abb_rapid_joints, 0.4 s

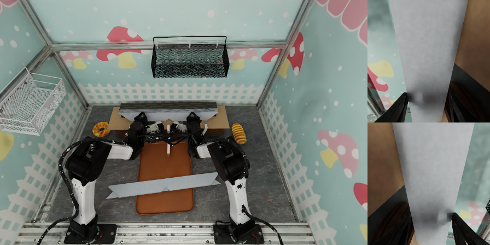R joints 25 122 63 48 24 -85, 537 -125 120, 98 1 -18, 18 0 98, 59. L joints -25 121 61 49 -25 86, 533 143 120, 98 3 -18, -18 0 -98, 59. Camera -119 -75 894, 63 0 -78, 0 -100 0
T_ROB_R: MoveAbsJ [25.0,121.6,63.5,47.5,24.4,-84.7], vmax, fine, tool0;
T_ROB_R: g_MoveTo 58.9;
T_ROB_L: MoveAbsJ [-24.7,120.5,60.9,48.9,-24.8,85.7], vmax, fine, tool0;
T_ROB_L: g_MoveTo 58.9;

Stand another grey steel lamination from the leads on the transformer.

T_ROB_R: MoveAbsJ [25.0,122.1,63.9,48.0,24.4,-84.9], vmax, fine, tool0;
T_ROB_R: g_MoveTo 54.0;
T_ROB_L: MoveAbsJ [-24.5,120.8,60.8,50.4,-24.7,86.2], vmax, fine, tool0;
T_ROB_L: g_MoveTo 54.1;
